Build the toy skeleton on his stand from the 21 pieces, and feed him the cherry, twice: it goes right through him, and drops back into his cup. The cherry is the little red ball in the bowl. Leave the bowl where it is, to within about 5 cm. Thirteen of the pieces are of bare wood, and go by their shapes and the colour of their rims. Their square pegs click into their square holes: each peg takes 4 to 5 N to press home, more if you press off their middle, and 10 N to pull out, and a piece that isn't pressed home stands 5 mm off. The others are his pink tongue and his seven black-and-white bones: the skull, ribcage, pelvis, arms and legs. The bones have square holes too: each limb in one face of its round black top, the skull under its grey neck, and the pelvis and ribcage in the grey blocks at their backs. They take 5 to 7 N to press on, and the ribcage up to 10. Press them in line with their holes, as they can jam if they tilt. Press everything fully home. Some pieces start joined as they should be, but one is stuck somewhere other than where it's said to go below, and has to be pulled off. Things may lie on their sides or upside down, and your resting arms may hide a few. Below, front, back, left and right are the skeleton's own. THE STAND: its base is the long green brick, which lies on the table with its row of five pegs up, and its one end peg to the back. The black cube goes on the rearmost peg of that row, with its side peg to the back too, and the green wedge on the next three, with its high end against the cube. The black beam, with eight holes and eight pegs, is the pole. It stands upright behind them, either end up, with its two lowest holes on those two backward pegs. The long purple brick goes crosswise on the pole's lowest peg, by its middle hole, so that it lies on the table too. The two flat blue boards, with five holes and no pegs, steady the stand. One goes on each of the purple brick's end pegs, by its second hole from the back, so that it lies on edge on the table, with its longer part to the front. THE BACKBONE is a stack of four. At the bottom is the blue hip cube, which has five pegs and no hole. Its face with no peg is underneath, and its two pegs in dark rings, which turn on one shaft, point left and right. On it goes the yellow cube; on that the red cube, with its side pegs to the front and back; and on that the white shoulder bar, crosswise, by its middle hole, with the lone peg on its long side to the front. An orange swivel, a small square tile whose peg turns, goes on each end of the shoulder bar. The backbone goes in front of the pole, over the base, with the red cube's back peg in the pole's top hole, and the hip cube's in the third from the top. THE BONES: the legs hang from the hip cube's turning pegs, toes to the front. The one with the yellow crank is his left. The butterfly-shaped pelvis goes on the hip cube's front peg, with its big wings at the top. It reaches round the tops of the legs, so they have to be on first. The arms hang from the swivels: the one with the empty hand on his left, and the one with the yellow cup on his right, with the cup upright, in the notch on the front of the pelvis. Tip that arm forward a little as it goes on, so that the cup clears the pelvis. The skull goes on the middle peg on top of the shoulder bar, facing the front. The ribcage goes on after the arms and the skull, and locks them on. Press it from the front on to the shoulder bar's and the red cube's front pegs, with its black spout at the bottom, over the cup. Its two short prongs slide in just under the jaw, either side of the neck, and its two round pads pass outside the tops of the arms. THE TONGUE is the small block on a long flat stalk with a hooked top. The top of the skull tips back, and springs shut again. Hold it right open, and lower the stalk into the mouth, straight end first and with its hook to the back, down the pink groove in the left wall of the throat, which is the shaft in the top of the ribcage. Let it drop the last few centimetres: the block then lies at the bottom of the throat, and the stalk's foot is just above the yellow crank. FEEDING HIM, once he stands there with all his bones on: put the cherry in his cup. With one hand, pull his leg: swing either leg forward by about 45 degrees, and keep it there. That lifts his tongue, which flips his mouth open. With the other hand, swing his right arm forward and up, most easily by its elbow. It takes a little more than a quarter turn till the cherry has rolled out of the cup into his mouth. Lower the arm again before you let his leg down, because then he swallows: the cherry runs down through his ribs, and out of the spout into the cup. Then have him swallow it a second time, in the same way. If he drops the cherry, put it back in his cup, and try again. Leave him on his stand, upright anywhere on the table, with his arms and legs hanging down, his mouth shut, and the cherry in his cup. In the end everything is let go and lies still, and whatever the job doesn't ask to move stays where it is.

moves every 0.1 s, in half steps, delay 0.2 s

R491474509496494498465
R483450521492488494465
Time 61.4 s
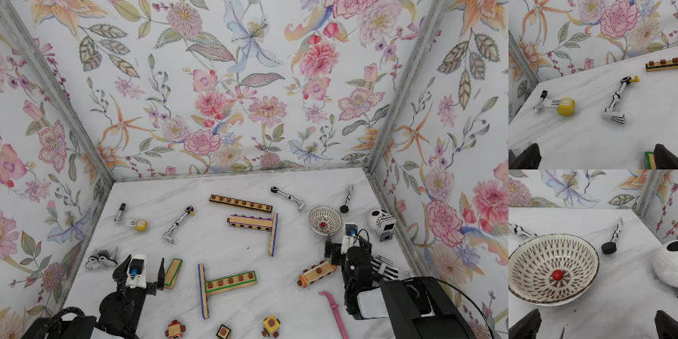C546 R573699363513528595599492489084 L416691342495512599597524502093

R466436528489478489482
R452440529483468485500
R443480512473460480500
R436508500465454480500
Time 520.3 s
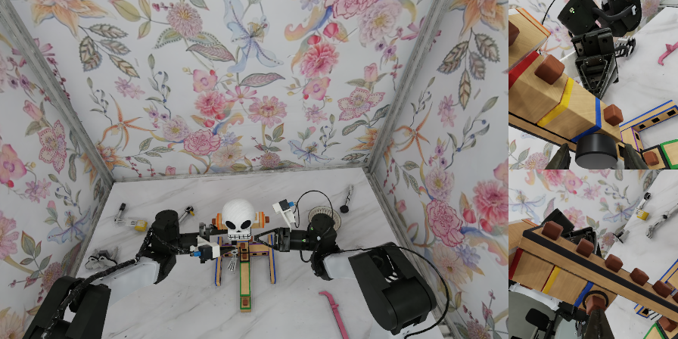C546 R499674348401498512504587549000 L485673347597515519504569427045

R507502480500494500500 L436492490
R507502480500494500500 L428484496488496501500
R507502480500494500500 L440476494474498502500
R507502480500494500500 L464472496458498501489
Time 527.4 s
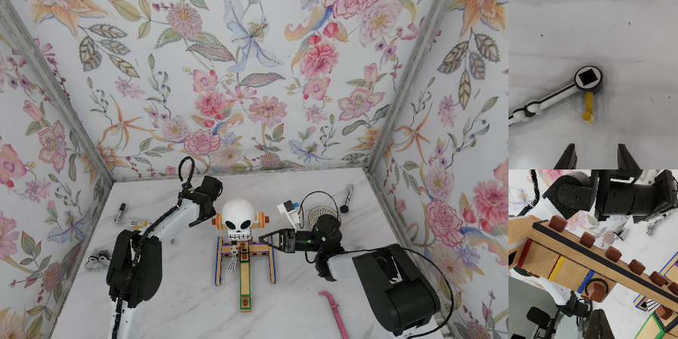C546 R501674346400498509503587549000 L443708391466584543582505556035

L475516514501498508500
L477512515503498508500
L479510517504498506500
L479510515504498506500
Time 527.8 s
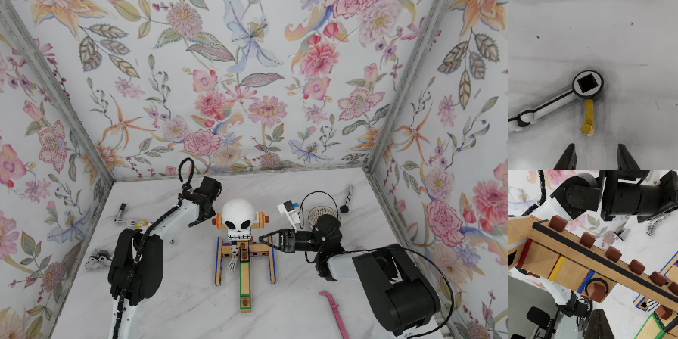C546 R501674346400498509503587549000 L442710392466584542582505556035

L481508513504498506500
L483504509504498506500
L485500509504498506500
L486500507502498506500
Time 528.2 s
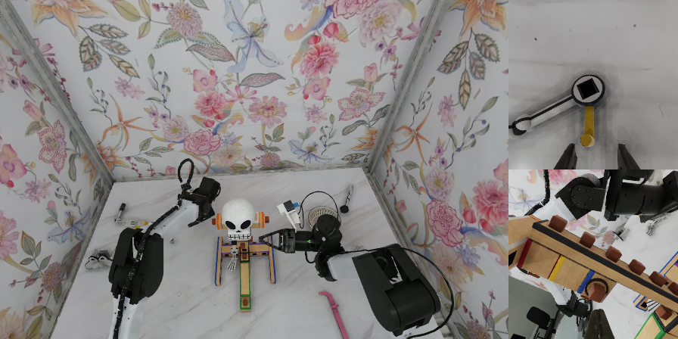C546 R501674346400498509503587549000 L441712393465583543582505557035

L486500505502498506500
L486500505502498506500
L486500505502498506500
L484500505502498506500
L486500505502498506500
L486500505502498506500
L488500505502498506500
L488500505502498506500
L488498505502498506500
L488498505502498506500
L488496505502498506500
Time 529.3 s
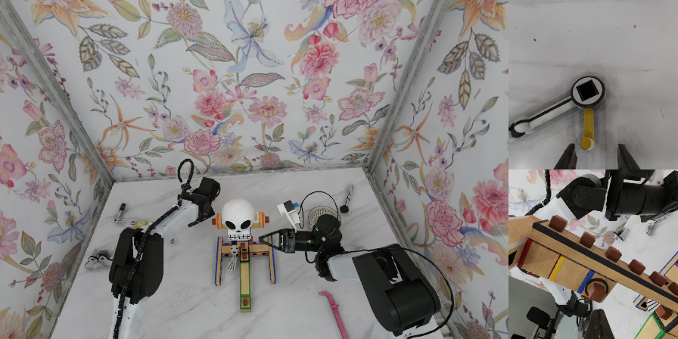C546 R501674346400498509503587549000 L441712393465583543582505557035

L488496505502498506500
L488496505502498506500
L488496503502498506500
L486498503502498506500
L486498503502498506500
L488498503502498506500
L488498503502498506500
L488498503502498506500
L490498503502498506500
L490498503
L490498503
L492496503
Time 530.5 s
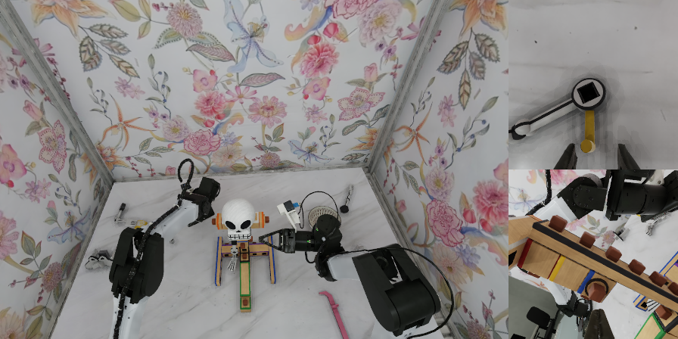C546 R501674346400498509503587549000 L441712393464583543582506557035

L492494503
L494496504
L494496504
L494496502
L494496504
L494496502
L494496504
L494496502
L494496502
L494496504
L494496502
L494494504
L494496504
L494496504
L494496502
L494496504
L494496504
L494496504
L494496502
L494496502
L494496502
L496496502
L496496502502500502465
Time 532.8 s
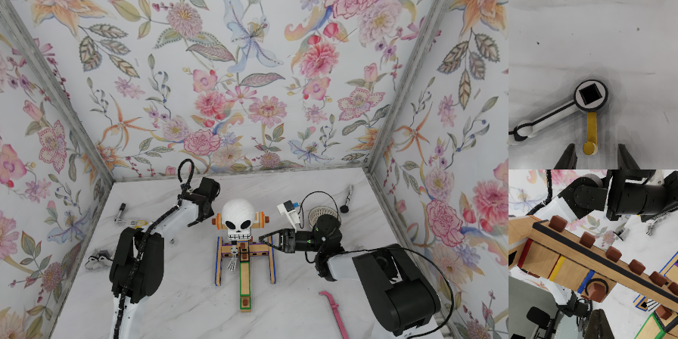C546 R501674346400498509503587549000 L440712393464583543582507557035

L496496502502500500465
L498498502502500500487
L498498500502500500494
L500498500500500500494
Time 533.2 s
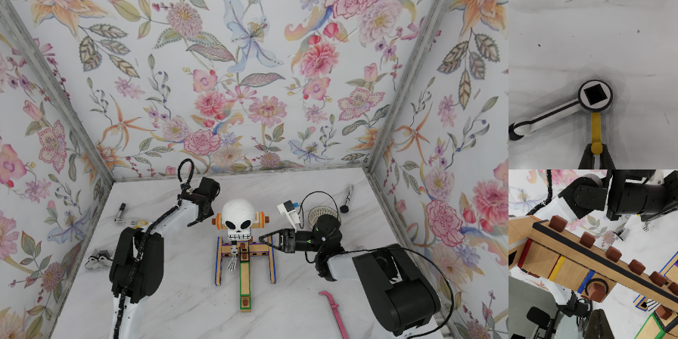C546 R501674346400498509503587549000 L440712394463582543582507557007

L500498498500500500494
L498498498
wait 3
R501498508484500501540 L498468498
R501498516470500502540 L496438498
R501498516472500502540 L496440498
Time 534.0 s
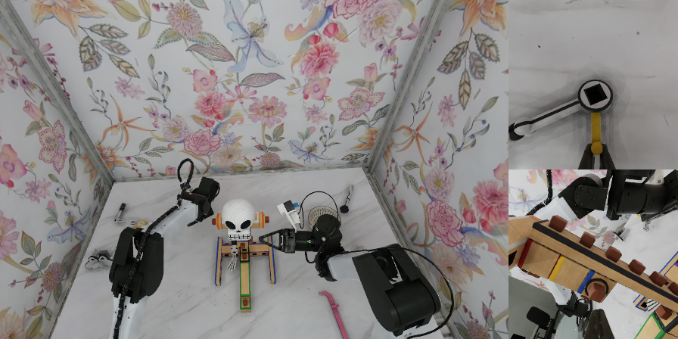C546 R501674346400498509503587548016 L440712394463582543582507557007

R500496526466502504532 L520434503503502484494
R500498534460504505524 L540436500504504470494
R503500550451508507508 L566432504507506454494
R504506560449512507500 L580434507509506444494
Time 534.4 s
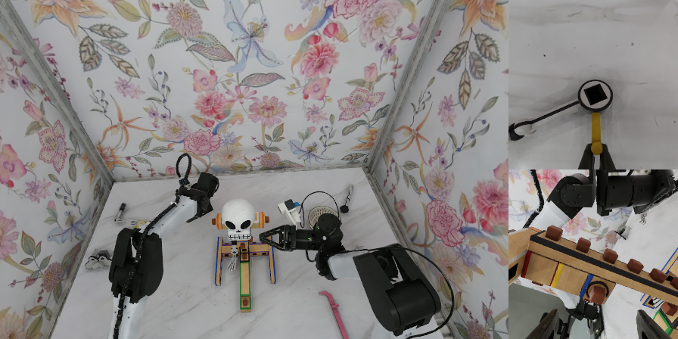C546 R501673348401498511502595532071 L442706396468584544583502556007

R507506577451518509500 L590432504508508438494
R508506591453524511500 L596428504508510436494
R510506603465530512500 L594424504510510438494
R513506609475534512500 L588422501510510442494
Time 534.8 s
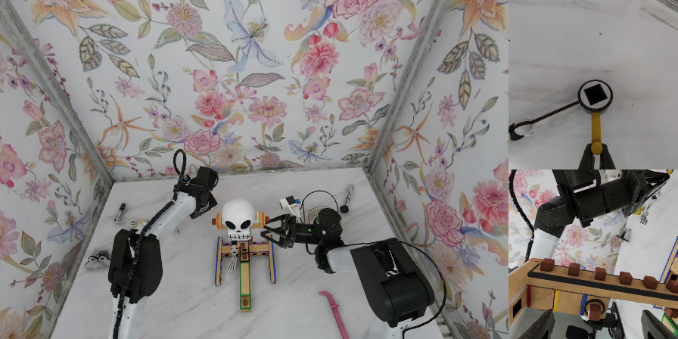C546 R503673358402498520500600509071 L452703397490589545582482555007

R514504603483534511500 L582422501509510446494
R518500603493534510500 L582416503511512449494
R519498605499534510500 L582412505511512449494
R521498608503534508500 L582408505513512449494
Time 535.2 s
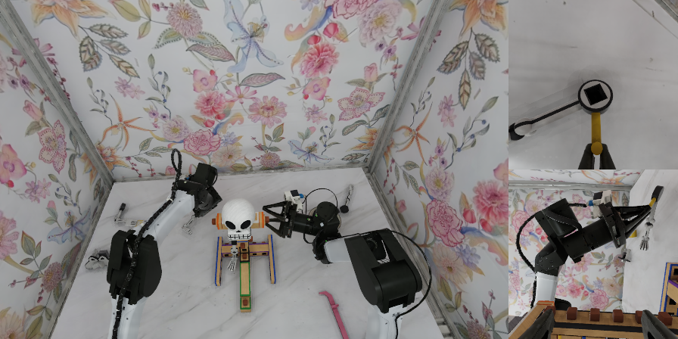C546 R504674372406497535497600501071 L461700396509590544578466553007

R521500606499532512500 L590396502514514443494
R522502602495528514500 L598388498512516439494
R513502577493518518500 L605378492510520435494
R507500553493510520500 L607374489510522433494
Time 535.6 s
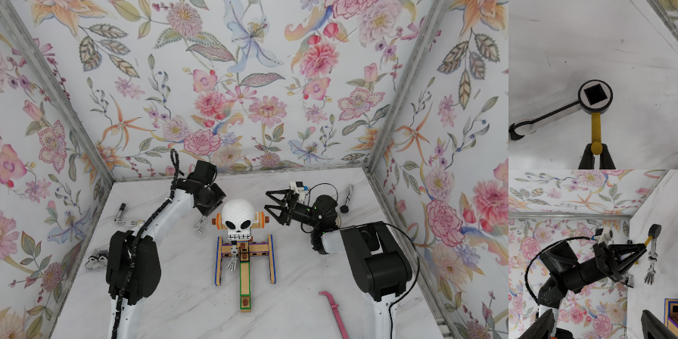C546 R506674385412493546493600501071 L469696396527586543572453551007

R502498528495504516500 L605368481508526432494
R501494518499502512500 L600366476508526434494
R499492514504502506500 L579378479509522446494
R499494514504502504500 L572380476511522453494
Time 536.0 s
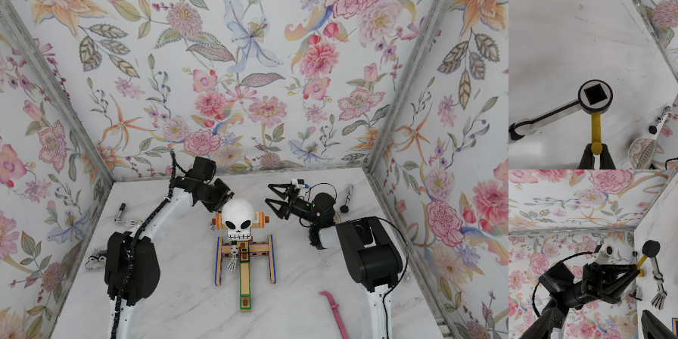C546 R507674389414490550486599496071 L481688395552576538559435548007

R499498514 L564382476511522457494
R499500512 L560386476511522459494
R499500512 L554390475510520463494
R499500512 L547396479512518467494
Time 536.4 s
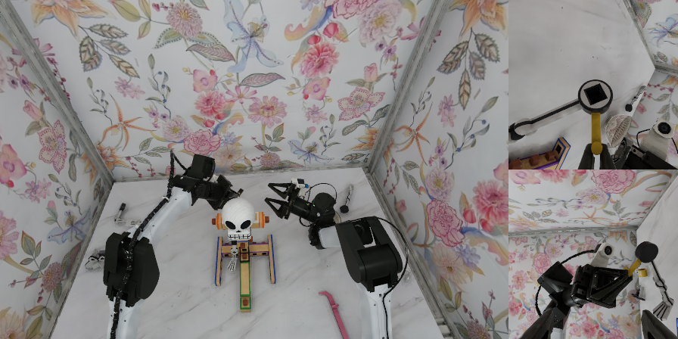C546 R507674390414490550486599495071 L486683394563569535552429547007

R499500512 L543398479512516471494
R499500512 L539398480512516471494
R499500512 L537398478512516473494
R500502508 L537398478514516473494
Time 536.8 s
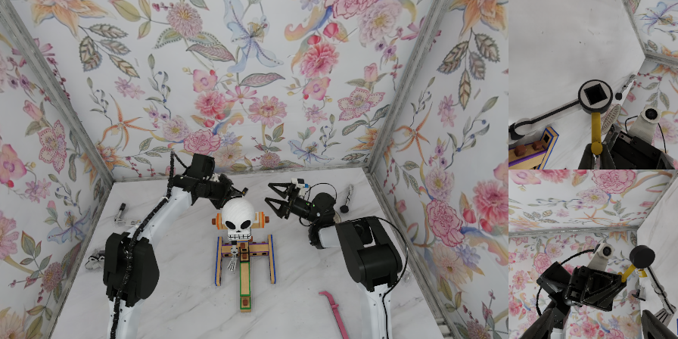C546 R507673390414489550485599496071 L489680392570565531548426546007

L537402478514516475494
L533406478513514477494
L529410480513512479494
L527412482513512481494
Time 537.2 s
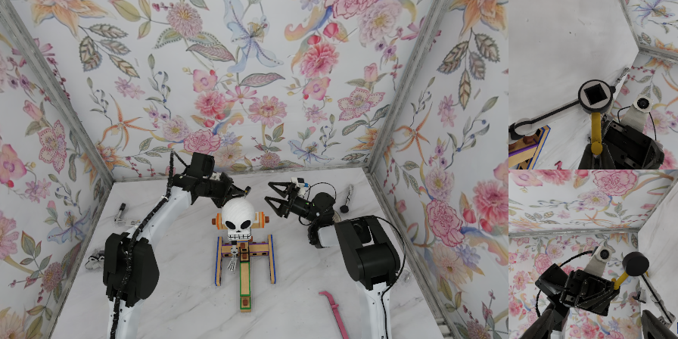C546 R507674391414488550485599497071 L491677392574561530545423546007

L525416482513512483494
L525420482513510483494
L525422482513510483494
L523422481513510485494
